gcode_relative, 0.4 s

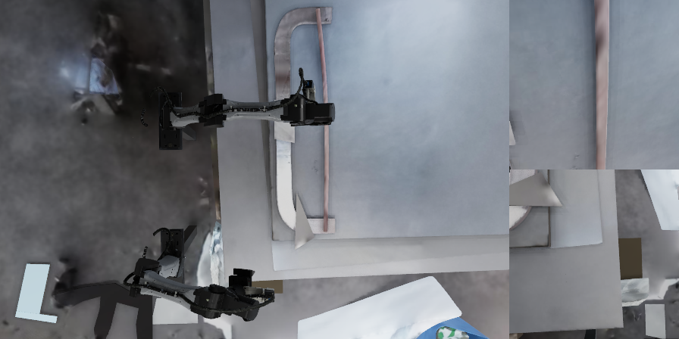R 279 -299 310, 48 1 -88, -2 -100 -2, 92. L 505 241 174, 37 1 -93, 93 1 37, 93. Camera 240 68 2000, 3 0 -100, 100 -2 3

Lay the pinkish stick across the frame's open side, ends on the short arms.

M2
